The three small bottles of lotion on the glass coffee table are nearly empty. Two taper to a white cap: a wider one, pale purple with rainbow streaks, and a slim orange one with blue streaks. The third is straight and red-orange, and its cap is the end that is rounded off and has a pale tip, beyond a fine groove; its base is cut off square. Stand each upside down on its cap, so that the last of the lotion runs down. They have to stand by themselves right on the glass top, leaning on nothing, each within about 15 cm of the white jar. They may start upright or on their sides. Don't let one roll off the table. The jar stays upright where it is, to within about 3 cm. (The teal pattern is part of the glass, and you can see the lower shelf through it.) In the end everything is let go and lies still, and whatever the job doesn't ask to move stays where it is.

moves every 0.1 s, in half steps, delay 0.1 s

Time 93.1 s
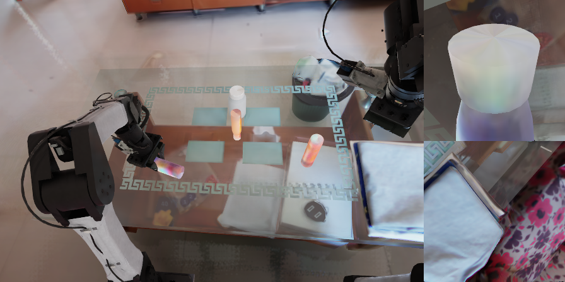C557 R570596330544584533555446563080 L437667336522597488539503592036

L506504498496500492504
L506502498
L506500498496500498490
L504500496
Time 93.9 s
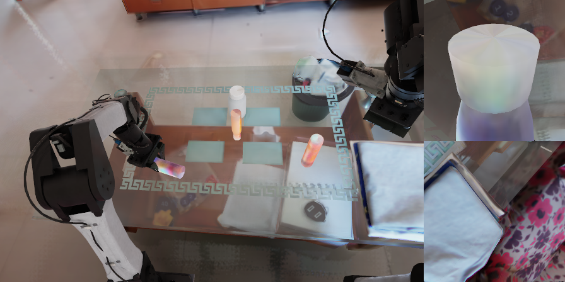C557 R570596330544584533555446563080 L437668336525596486539503592036

L502498500500500500504
L502498500500500500540
L502498500500500500540
L500500500500500500523
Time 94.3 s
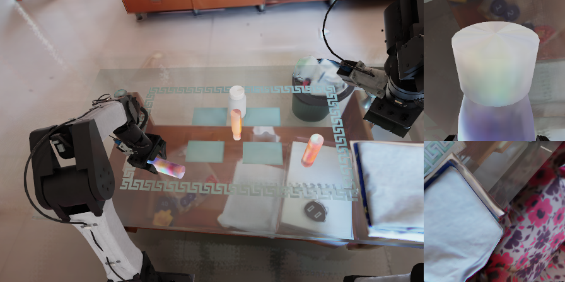C557 R570596330544584533555446563080 L437667336525596486539503592064

hold
hold
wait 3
L504492498505500512500
L506484498509500524500
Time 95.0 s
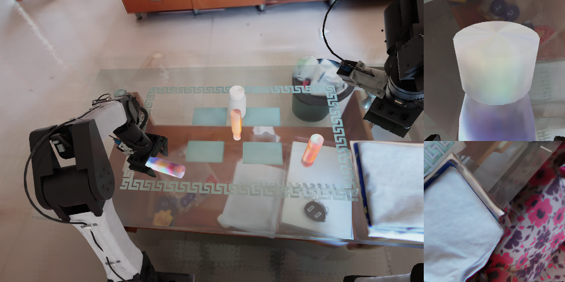C557 R570596330544584533555446563080 L437667336525596486538503592076

L506484494514498535500
L503484490518498545500
L497490484519496549500
L491496480517494551500
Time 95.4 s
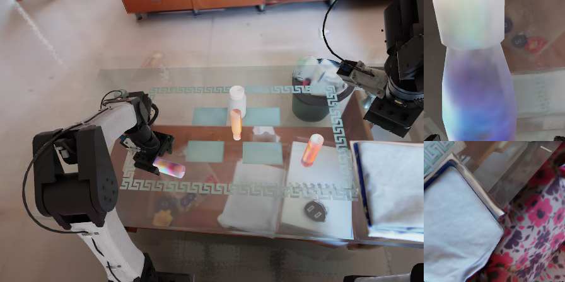C557 R570596330544584533555446563080 L441666337512599493540502592076

L487498481517492553500
L483496483519492553500
L481494485521492555500
L479492487521490555500
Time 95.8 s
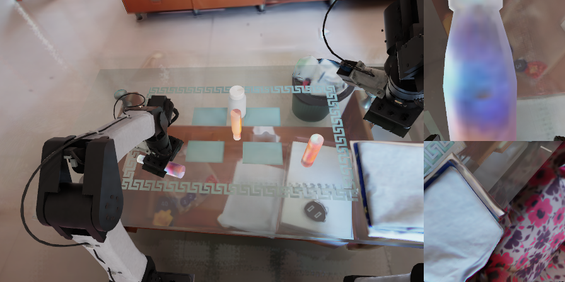C557 R570596330544584533555446563080 L444667336486599503540503592076

L479492487521490555500
L479490489523492555500
L478490491525492555500
L476490491525492555500
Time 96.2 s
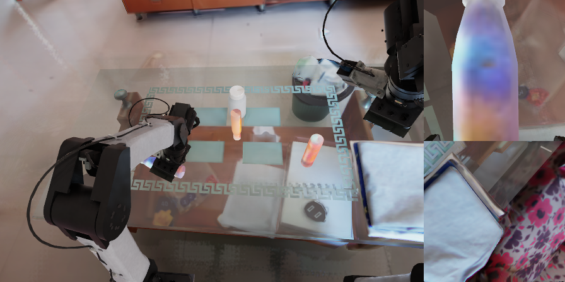C557 R570596330544584533555446563080 L445668335466594511538504592076

L474498491523492551487
L474508491519494549487
L473514487514494541493
L475508487510496532500
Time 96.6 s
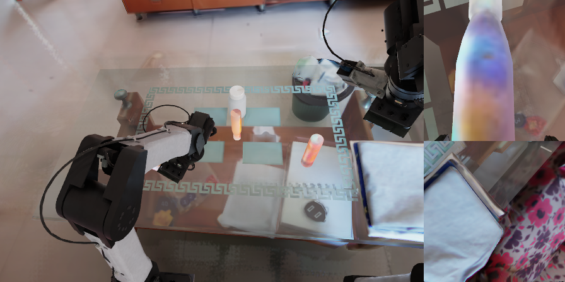C557 R570596330544584533555446563080 L445669335448583519537502593064

L475502489507496522500
L480500491505498516500
L481502489503498512500
L485504489501500512500
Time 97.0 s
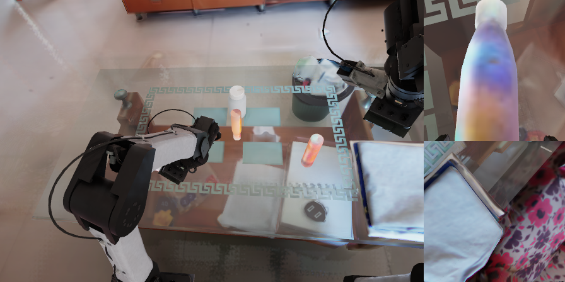C557 R570596330544584533555446563080 L444669335442579521535501594063

L485506489501500510500
L488504491500500508500
L492502494
hold
